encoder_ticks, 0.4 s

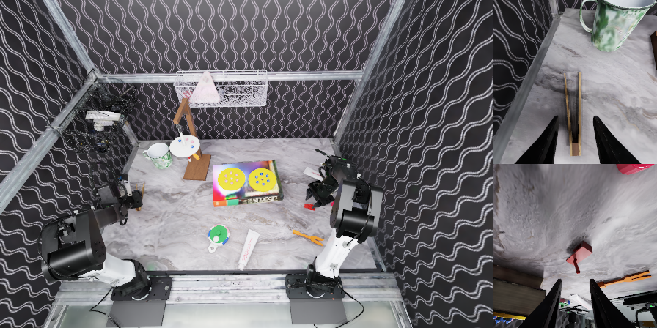R joints -15 106 74 -64 -16 45, 308 -344 60, -3 29 -96, -89 -45 -11, 40. L joints 24 86 33 10 10 8, 352 426 61, 72 13 -68, 18 -98 0, 45. Camera -126 -70 867, 63 0 -78, -1 -100 -1
1872,3253,2886,1318,1870,2559,40,2316,3032,2422,2163,2163,2136,45

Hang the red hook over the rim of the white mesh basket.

1920,3203,2857,1369,1978,2876,40,2316,3032,2422,2163,2163,2136,45
